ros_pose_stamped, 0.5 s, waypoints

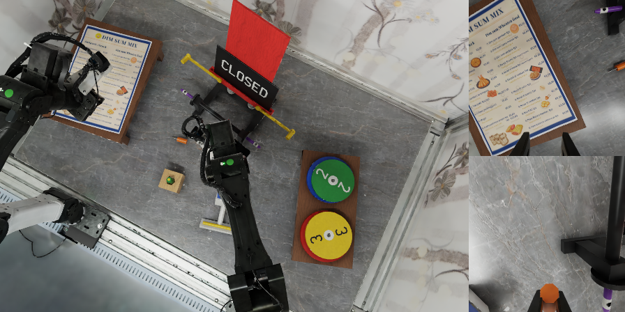R 342 -24 102, 27 13 -95, 95 -21 24, 13. L 302 322 233, 39 -1 -92, -26 -96 -9, 29. Camera 203 -118 1022, 16 9 -98, 46 -89 -1
right_pose: {position: {x: 0.3420, y: -0.0235, z: 0.1019}, orientation: {x: 0.764, y: 0.627, z: 0.147, w: 0.035}}
right_gripper: {position: 0.0134}
left_pose: {position: {x: 0.3024, y: 0.3223, z: 0.2327}, orientation: {x: -0.971, y: 0.137, z: -0.196, w: 0.020}}
left_gripper: {position: 0.0292}

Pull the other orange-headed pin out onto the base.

right_pose: {position: {x: 0.3102, y: -0.0214, z: 0.0610}, orientation: {x: 0.669, y: 0.734, z: -0.054, w: 0.104}}
right_gripper: {position: 0.0000}
left_pose: {position: {x: 0.2990, y: 0.3693, z: 0.2913}, orientation: {x: -0.954, y: -0.006, z: -0.298, w: 0.003}}
left_gripper: {position: 0.0302}
